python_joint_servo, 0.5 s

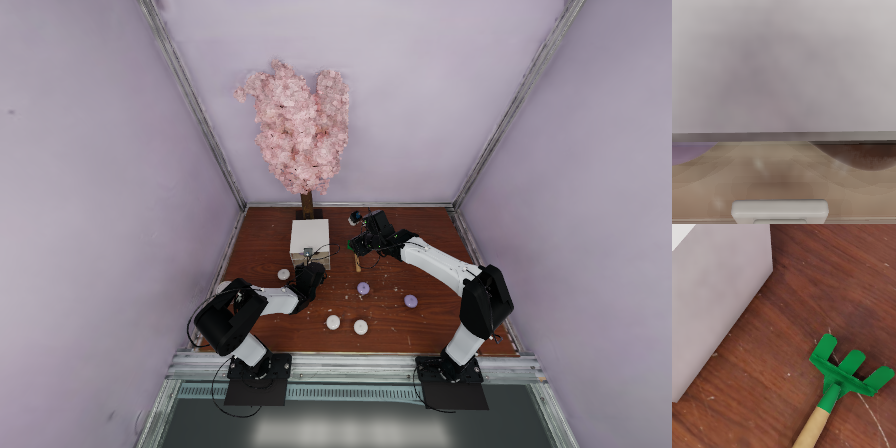R joints 36 100 80 -27 0 0, 386 -20 176, 54 40 -74, 59 -81 0, 54. L joints -38 90 28 24 -34 -22, 341 165 72, 86 6 -50, 6 -100 -2, 56. Camera -116 50 876, 64 2 -77, 1 -100 -1
right.servo_j([0.629, 1.749, 1.394, -0.475, -0.004, -0.007])
right.gripper.move(0.054)
left.servo_j([-0.659, 1.570, 0.495, 0.423, -0.602, -0.387])
left.gripper.move(0.056)

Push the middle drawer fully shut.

right.gripper.move(0.053)
left.servo_j([-0.655, 1.569, 0.501, 0.460, -0.615, -0.373])
